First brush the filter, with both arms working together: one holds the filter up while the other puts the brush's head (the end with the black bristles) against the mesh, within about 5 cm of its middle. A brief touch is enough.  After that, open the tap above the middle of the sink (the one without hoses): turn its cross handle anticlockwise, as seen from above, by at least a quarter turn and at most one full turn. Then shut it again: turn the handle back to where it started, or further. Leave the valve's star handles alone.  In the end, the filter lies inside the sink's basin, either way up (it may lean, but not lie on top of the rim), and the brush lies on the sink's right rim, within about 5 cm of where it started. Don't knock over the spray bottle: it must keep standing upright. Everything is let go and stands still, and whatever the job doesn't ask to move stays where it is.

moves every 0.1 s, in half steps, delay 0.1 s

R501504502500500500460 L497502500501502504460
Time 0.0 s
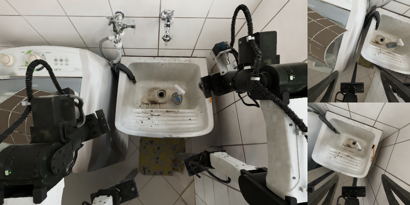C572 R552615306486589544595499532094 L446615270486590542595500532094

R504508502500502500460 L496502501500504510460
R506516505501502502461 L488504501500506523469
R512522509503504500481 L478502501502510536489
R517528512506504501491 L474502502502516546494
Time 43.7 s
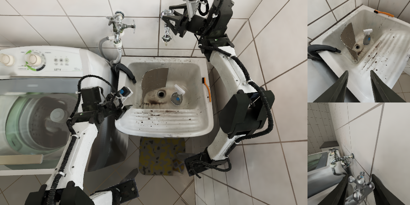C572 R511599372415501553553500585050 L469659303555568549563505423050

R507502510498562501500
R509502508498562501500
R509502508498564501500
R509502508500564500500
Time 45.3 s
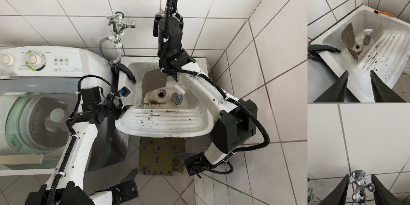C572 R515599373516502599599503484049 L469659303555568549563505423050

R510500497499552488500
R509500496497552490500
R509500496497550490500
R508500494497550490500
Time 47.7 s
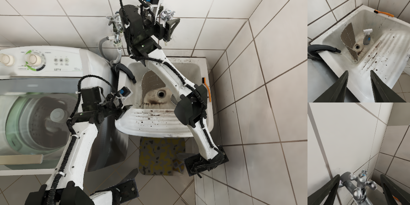C572 R517601372577500564564495423089 L469659303555568549563505423050

R502486496
R499470496502498503500
R497454492
R486444478501486502500
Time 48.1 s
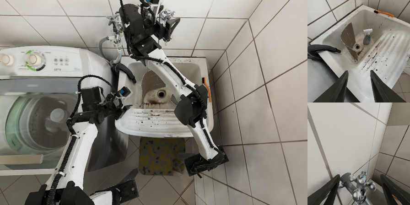C572 R517598371577500564564498423089 L469659303555568549563505423050

R473460468496476498500
R462492463491468492500
R464496459494468495500
R472492463500474500500
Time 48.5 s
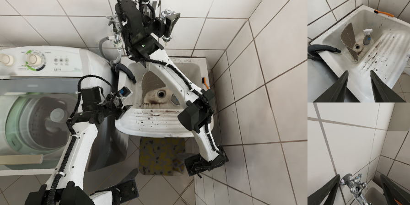C572 R514592366570500572572496430089 L469659303555568549563505423050

R478488471505480504500
R484494482505484504500
R486500485503488500500
R488500487503488500500
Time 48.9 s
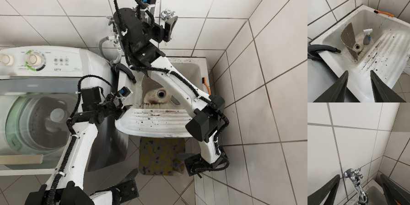C572 R511590361562500579579497438089 L469659303555568549563505423050

R488498484502490499500
R489494483501490502500
R491492482501490502500
R495494484500492500500
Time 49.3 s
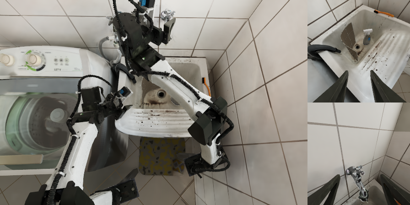C572 R508590359557500582582498443089 L469659303555568549563505423050

R497502490
R498506494
R499508498
R499508498
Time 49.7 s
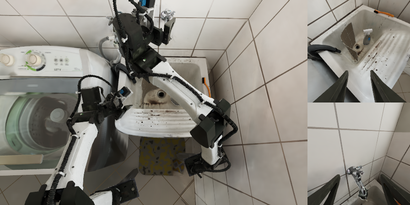C572 R508589358556500583583498444089 L469659303555568549563505423050

R499506498
R499506498
R500504497
hold
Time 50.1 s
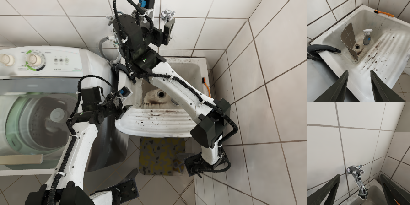C572 R508591358556501583583496444089 L469659303555568549563505423050

R500496497
R500494497
R500496500
hold
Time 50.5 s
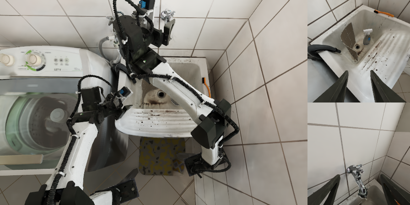C572 R508590357555501583583497445089 L469659303555568549563505423050

hold
hold
hold
hold
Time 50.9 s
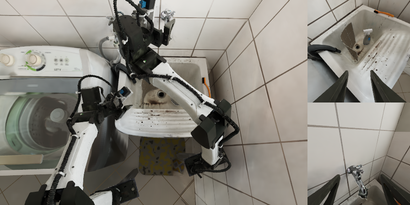C572 R508590357555500583583498445089 L469659303555568549563505423050

hold
hold
hold
hold
